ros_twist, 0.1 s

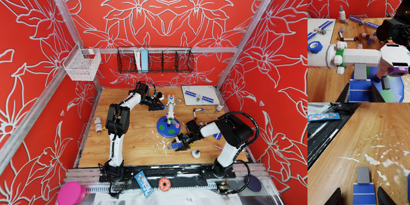R 162 -66 17, -26 85 -45, 96 29 -1, 55. L 393 17 160, -10 -89 -44, -99 11 1, 31. Camera -148 96 863, 64 -2 -77, -3 -100 1

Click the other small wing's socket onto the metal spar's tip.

right_twist: {linear: {x: -0.005, y: -0.008, z: -0.007}, angular: {x: -0.01, y: 0.03, z: 0.01}}
right_gripper: {position: 0.054}
left_twist: {linear: {x: 0.000, y: 0.000, z: 0.000}, angular: {x: 0.00, y: 0.00, z: 0.00}}
left_gripper: {position: 0.000}
